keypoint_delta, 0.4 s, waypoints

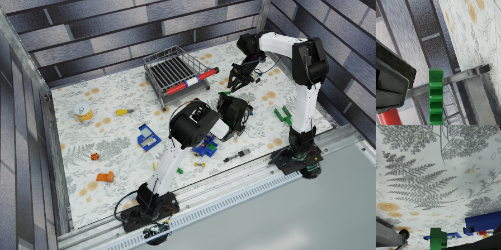R 187 849 818, -49 83 -26, 39 -5 -92, 28. L 146 860 787, -15 14 98, -28 94 -18, 8. Camera 955, 0 81 59, 100 0 0

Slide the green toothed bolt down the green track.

R497512496503501499499502507 L500501500501494501499502499
